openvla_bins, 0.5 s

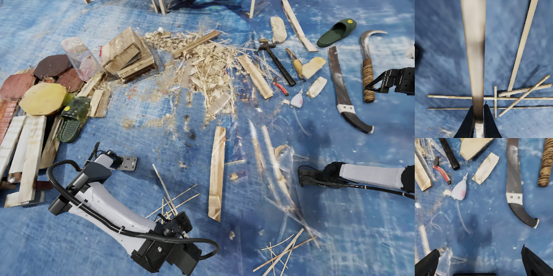R 581 -164 475, 6 -14 99, 99 9 -5, 92. L -105 331 568, 3 32 95, -85 50 -14, 9. Camera 722, -4 -33 -94

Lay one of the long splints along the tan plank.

128 128 128 128 128 128 255 169 93 138 139 151 167 0
